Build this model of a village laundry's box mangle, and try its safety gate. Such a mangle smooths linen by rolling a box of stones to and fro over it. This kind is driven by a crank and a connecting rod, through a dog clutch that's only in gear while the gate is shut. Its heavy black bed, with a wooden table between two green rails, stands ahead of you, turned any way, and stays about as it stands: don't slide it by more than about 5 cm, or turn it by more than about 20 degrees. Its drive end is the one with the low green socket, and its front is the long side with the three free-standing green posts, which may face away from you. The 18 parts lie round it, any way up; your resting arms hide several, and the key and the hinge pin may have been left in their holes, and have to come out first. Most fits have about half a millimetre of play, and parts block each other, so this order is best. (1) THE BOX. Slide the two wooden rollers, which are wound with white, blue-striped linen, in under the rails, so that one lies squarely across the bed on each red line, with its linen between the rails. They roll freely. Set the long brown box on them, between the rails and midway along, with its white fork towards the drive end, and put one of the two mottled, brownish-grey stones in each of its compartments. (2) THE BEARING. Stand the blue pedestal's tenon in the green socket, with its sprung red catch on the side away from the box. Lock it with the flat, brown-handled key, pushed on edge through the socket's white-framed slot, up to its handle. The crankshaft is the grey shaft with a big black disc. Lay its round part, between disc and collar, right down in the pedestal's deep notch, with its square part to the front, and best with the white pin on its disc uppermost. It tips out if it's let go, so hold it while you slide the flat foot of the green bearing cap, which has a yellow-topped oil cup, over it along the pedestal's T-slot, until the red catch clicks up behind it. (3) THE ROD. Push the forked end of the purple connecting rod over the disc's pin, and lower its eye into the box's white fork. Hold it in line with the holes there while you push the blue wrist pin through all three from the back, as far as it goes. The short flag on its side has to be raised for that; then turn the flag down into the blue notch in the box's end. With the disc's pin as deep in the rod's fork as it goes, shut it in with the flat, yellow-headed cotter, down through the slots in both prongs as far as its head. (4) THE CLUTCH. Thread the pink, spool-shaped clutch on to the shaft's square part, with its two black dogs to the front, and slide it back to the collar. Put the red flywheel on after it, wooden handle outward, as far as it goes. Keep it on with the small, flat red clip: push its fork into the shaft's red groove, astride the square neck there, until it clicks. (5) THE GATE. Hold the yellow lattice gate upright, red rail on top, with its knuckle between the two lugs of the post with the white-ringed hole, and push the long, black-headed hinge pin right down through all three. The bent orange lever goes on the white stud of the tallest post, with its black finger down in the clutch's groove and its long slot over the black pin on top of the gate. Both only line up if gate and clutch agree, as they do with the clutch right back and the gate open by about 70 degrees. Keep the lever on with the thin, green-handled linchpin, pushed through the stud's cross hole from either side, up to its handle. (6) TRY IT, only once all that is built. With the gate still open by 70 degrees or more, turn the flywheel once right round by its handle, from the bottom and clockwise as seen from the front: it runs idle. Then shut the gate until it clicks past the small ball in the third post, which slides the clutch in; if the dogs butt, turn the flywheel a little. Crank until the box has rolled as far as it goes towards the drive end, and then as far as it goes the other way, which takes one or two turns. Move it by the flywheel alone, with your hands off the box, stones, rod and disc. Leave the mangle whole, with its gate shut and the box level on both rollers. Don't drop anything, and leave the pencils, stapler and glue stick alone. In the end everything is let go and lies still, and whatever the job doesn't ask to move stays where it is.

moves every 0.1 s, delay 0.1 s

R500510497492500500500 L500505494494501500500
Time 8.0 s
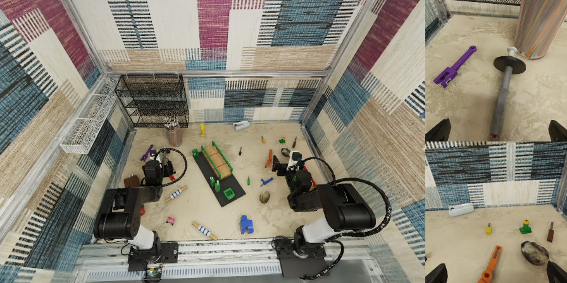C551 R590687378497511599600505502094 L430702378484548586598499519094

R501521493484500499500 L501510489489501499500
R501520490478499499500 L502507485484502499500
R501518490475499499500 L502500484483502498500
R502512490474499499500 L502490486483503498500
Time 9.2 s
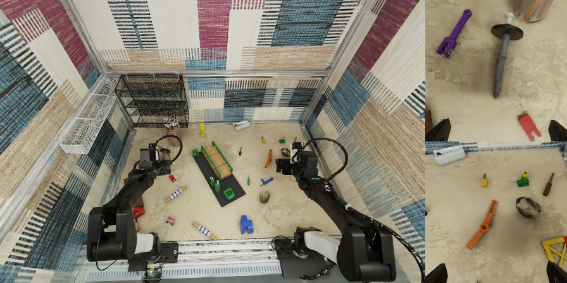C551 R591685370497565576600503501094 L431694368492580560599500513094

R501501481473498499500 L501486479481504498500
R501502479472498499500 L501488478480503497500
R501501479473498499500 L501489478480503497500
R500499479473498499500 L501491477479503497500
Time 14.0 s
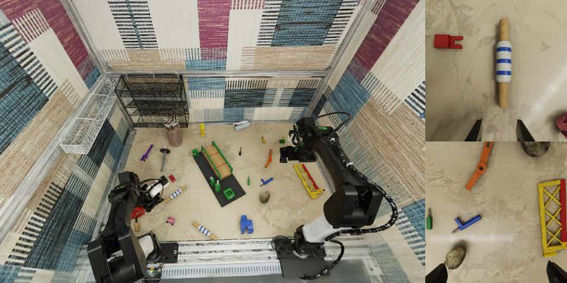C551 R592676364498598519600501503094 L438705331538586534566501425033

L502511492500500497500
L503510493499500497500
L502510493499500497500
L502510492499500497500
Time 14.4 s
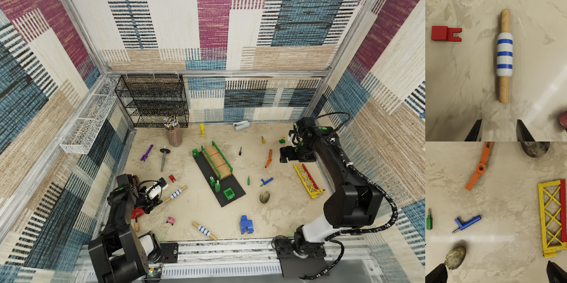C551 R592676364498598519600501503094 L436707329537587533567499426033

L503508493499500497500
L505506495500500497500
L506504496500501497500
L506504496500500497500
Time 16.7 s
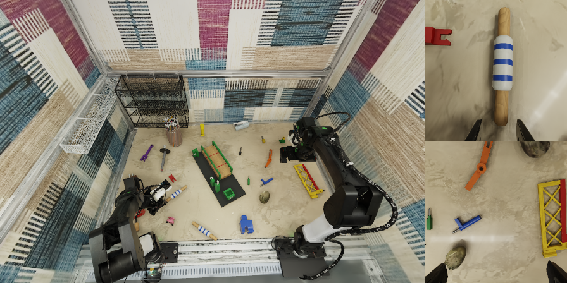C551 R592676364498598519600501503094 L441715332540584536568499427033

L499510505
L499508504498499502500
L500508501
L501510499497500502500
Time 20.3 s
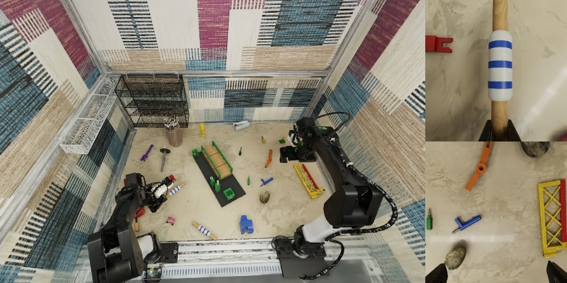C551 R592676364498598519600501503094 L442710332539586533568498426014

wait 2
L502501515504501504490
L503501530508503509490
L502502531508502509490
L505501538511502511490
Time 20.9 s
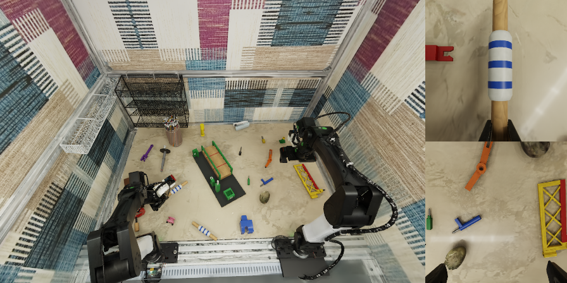C551 R592676364498598519600501503094 L445711336538586534563503423014

L509500541513502511490
L509500536511501510490
L512498538512501508490
L516497539513501508490
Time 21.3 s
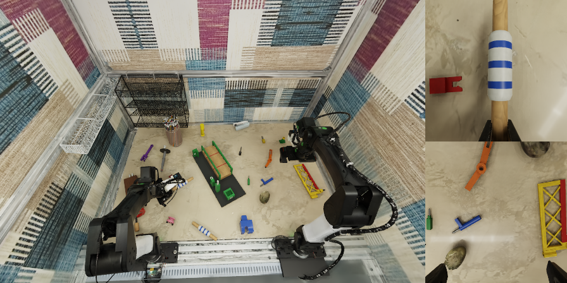C551 R592676364498598519600501503094 L449712344533586539558514420014

L516497535512501507490
L522496533513501505490
L523495532513500505490
L521495529512500504490
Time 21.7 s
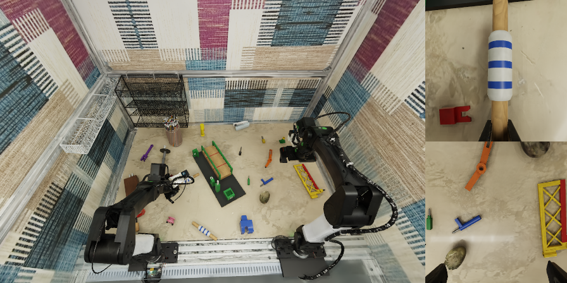C551 R592676364498598519600501503094 L457712351531584544552524418014

L520495526510500503490
L516494523509499502490
L515495521508499501490
L514496518508499501490
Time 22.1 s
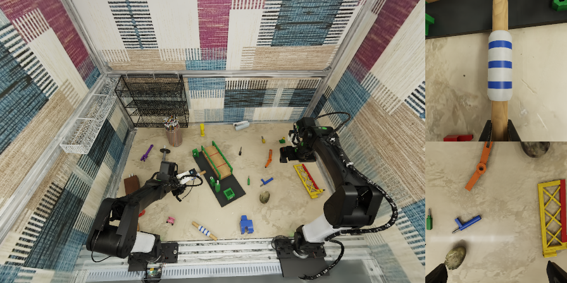C551 R592676364498598519600501503094 L464712355532582547548529417014

L509497515507498501490
L507497513506498501490
L507497511505499501490
L507498510504499501490
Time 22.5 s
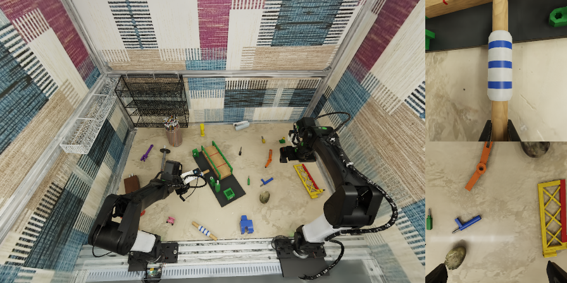C551 R592676364498598519600501503094 L467712357532581548546531417014

L508499509504500500490
L508499509503500500490
L507499509503499500490
L505498509504499500490
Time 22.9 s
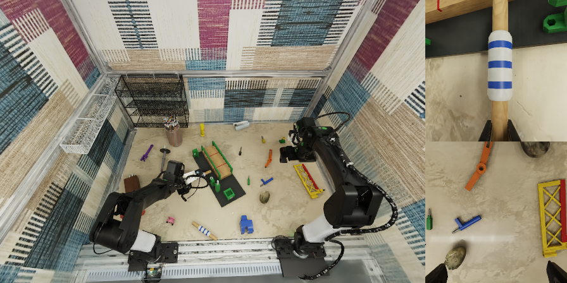C551 R592676364498598519600501503094 L469713357533581548544531416014

L502498509504498500490
L500498509504498500490
L500499508503497501490
L500499508503497501490
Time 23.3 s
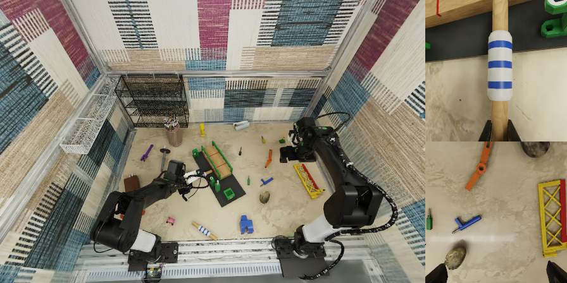C551 R592676364498598519600501503094 L470712357533581548544532416014

L500499507503498500490
L500498506
L500498504
hold
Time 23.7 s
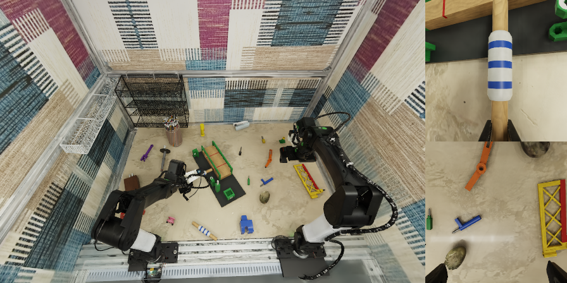C551 R592676364498598519600501503094 L471712359533580551545534418014

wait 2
L499501498
hold
L500501498
L500501498
L500501498
hold
L500501498
L502501500
L505501503
L506501505499499500490
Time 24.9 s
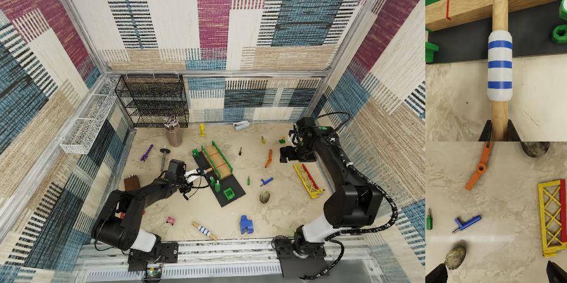C551 R592676364498598519600501503094 L471712359532580551545534418014

L508500508
L511497511
L513496512
L512497510
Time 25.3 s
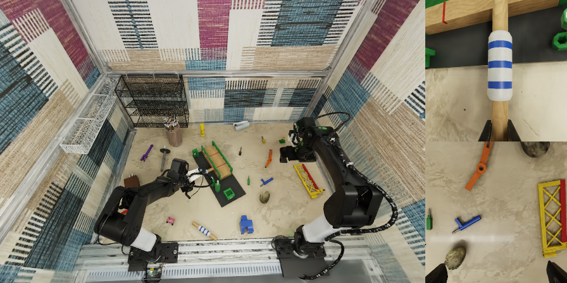C551 R592676364498598519600501503094 L474713361533580550545533417014

L510498508
L508499507
L508498507
L509498508
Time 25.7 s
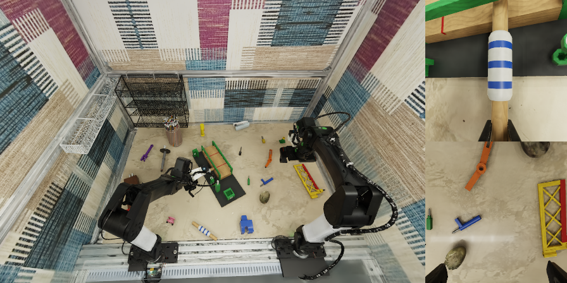C551 R592676364498598519600501503094 L477713362532581550545533417014

L509497508
L508497508501500500490
L505497507
L503497506
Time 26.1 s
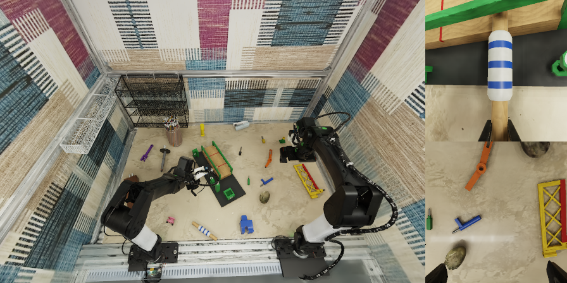C551 R592676364498598519600501503094 L479713363533580550545533417014

L502498504
L502498503
L501499503
L501499502
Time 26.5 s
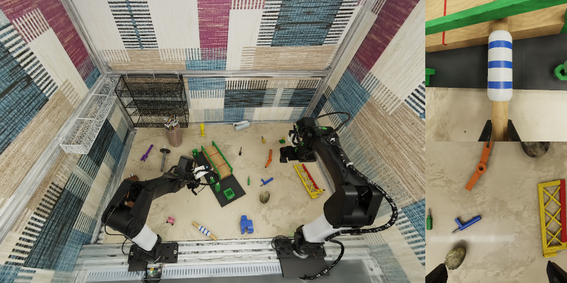C551 R592676364498598519600501503094 L480712364533580550545533417014

hold
hold
hold
hold
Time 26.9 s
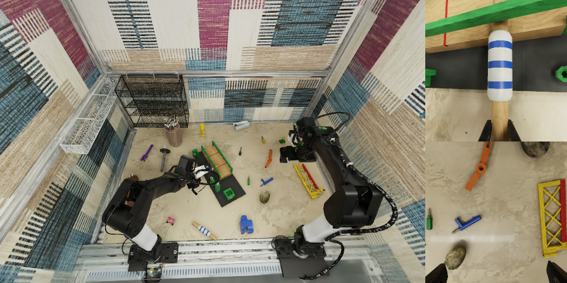C551 R592676364498598519600501503094 L480712364532580550545534417014

L502500501
L504500501
L505500502
L505500502
L504499502
L504499502
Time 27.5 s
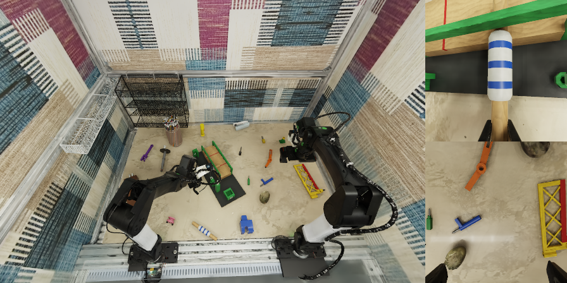C551 R592676364498598519600501503094 L481712365532580550545534417014

L502500501
hold
hold
hold
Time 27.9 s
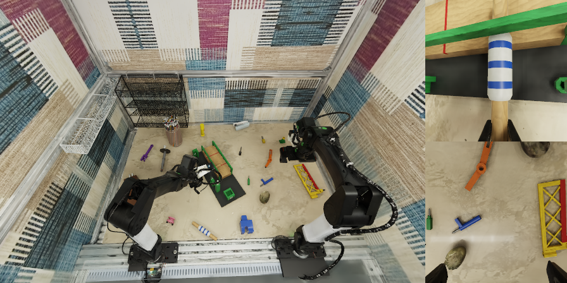C551 R592676364498598519600501503094 L482712365532580550545534417014

hold
L506501504500499500490
L513501508500498500490
L520500512
L521499513
L513499509
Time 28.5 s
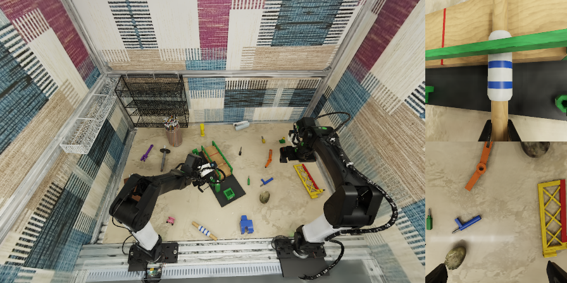C551 R592676364498598519600501503094 L488712368532580551545534418014

L510500507
L509501505
L511501506
L508502503
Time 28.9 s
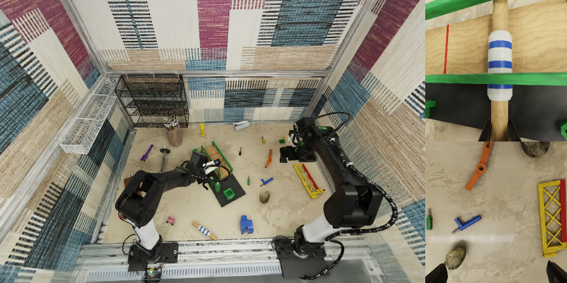C551 R592676364498598519600501503094 L492712371532579552546534418014

L506502502
L504503501
L506503502499500501490
L506503502
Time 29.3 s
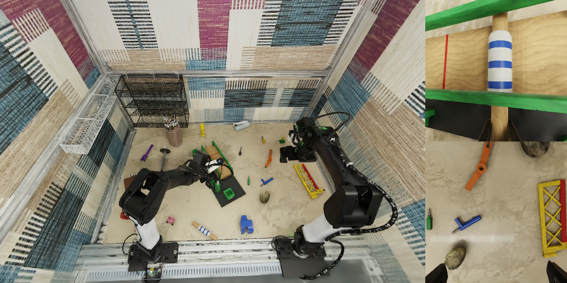C551 R592676364498598519600501503094 L495712372532579552546534418014

L507503502
L504502501499501501490
L502502500
L499502499
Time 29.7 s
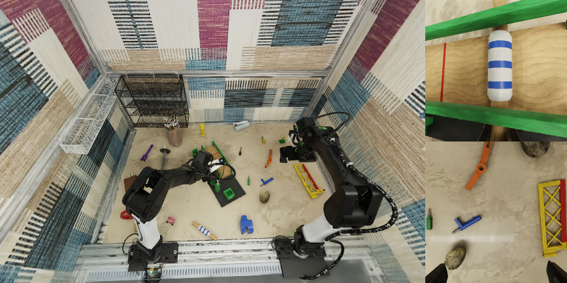C551 R592676364498598519600501503094 L497712373532579552546535418014

L498503498
L498503498
L498502499
L499502499
L499502499
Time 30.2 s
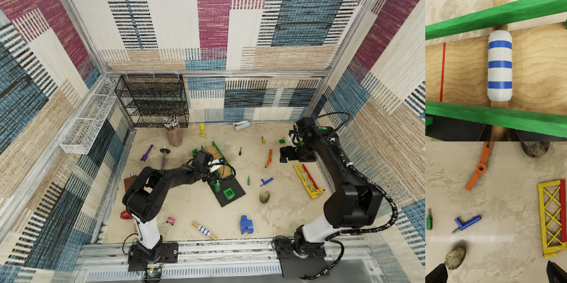C551 R592676364498598519600501503094 L497713373532580551546534418014

hold
hold
L500501499500500500514
L500501499499500500512
L500501499499500500510
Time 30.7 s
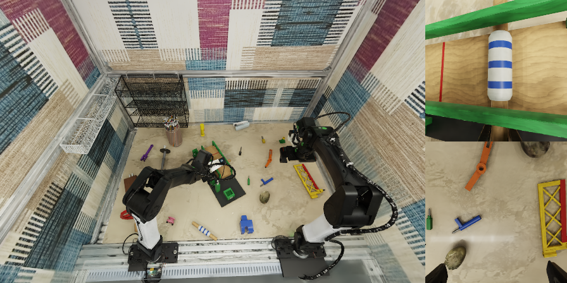C551 R592676364498598519600501503094 L497713373532580551546534418025

hold
hold
hold
L497494495
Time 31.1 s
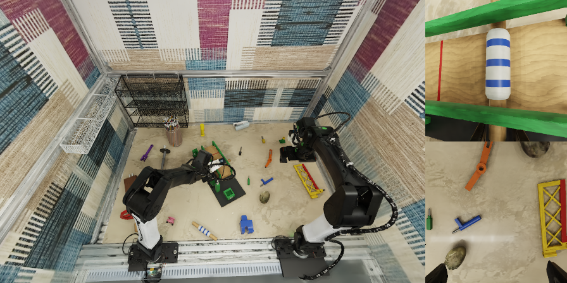C551 R592676364498598519600501503094 L496713373532580551546534418025

L494490490499500501500
L493483488500500500500
L493474488502500499500
L494477491
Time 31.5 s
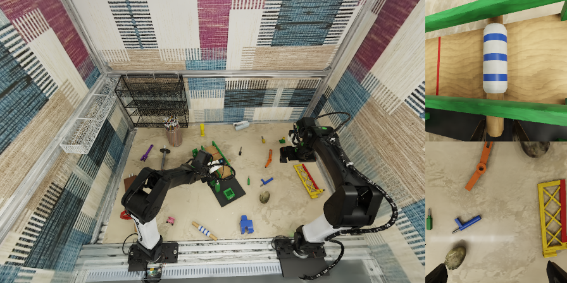C551 R592676364498598519600501503094 L495710371531581550545533417025

L495487492
L495498492
L495502492
L496499494
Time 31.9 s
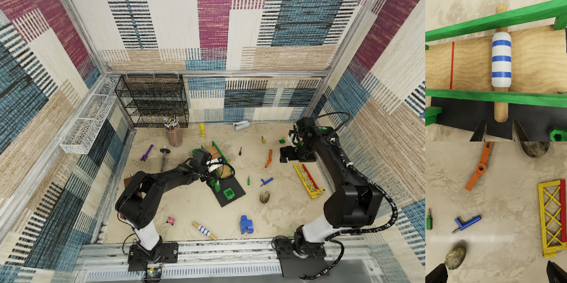C551 R592676364498598519600501503094 L494708370532581550546534418025

L499495499
L500494501
L500497501
hold
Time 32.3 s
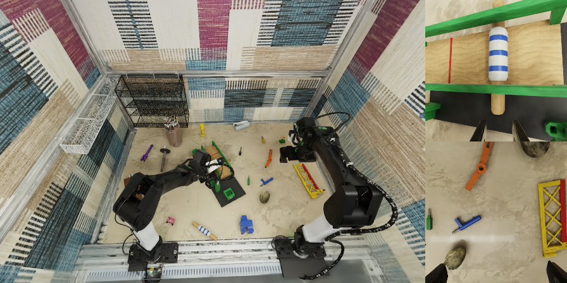C551 R592676364498598519600501503094 L494707369532580551546534418025

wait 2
L495496490496506504507
L490492479491511508507
L486484469488516510500
L485477466487519511500
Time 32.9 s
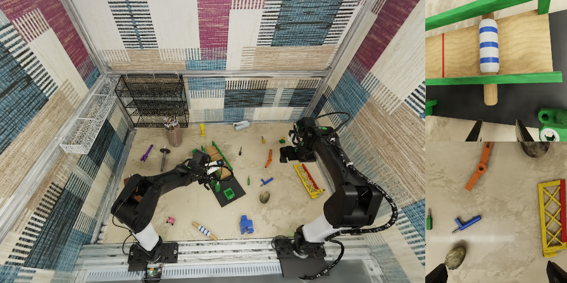C551 R592676364498598519600501503094 L492705364531584544537532413032

L484472464488521509500
L483472460488523508500
L483480457488524507500
L484486456488525506500
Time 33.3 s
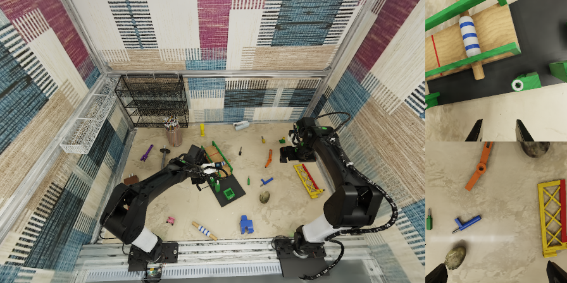C551 R592676364498598519600501503094 L487695356531589532517528406032

L485498455488525504500
L486506454488525503500
L486514453488525501500
L486521449486525500500
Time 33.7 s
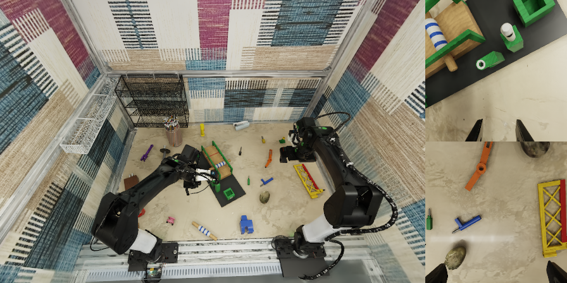C551 R592676364498598519600501503094 L482695345533593518495521402032

L490518460488519500500
L492516460489519498500
L492515459489519496500
L492513463490516496500
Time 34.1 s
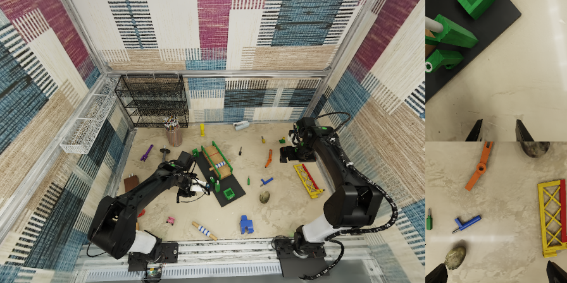C551 R592676364498598519600501503094 L479700336534594506478514403032

L492512460488517495500
L494511458488518494500
L494510460488516494500
L494509460488514494500
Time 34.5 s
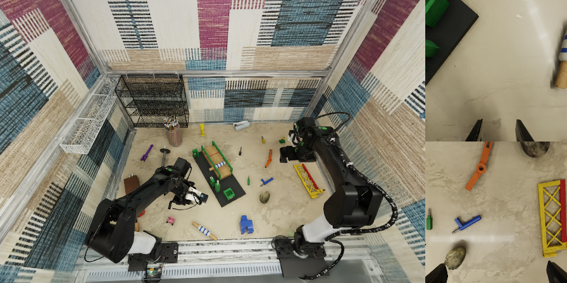C551 R592676364498598519600501503094 L475705325537593492462507408032

L496506464489512494500
L496504466490510494500
L497503469490509495500
L498501473491507495500
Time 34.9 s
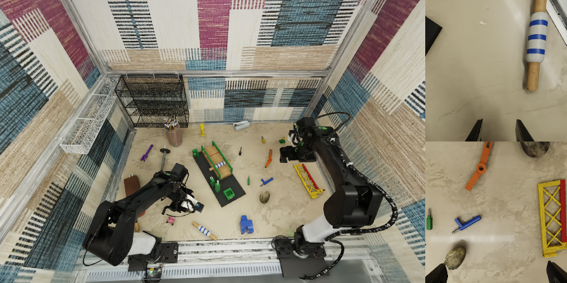C551 R592676364498598519600501503094 L474708318539591484453505412032

L498501476490505496500
L497501478490503497500
L497501479490501497500
L497501478490501498500
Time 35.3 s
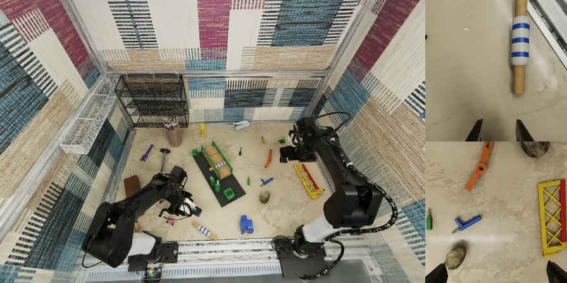C551 R592676364498598519600501503094 L473709315540590481449504414032

L497501478490501498500
L498500480491501498500
L498499483491500498500
L499498485492500498500
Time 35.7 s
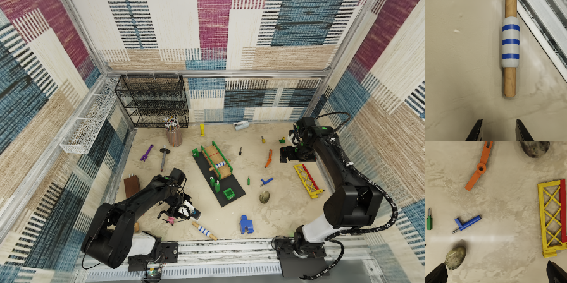C551 R592676364498598519600501503094 L472710312540589478448503415032

L500497487492499498500
L500497487492499498500
L500497487492499498500
L500498488493500499500
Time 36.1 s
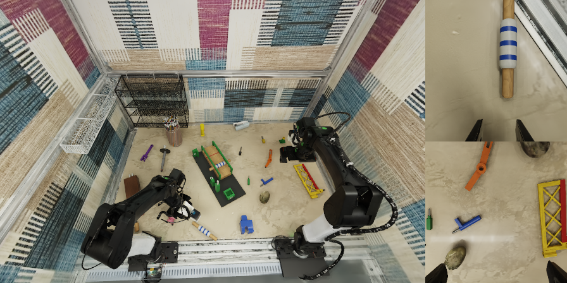C551 R592676364498598519600501503094 L472709312541588477448502415032

L500499491494500500500
L499500494496500500500
L499500497
hold
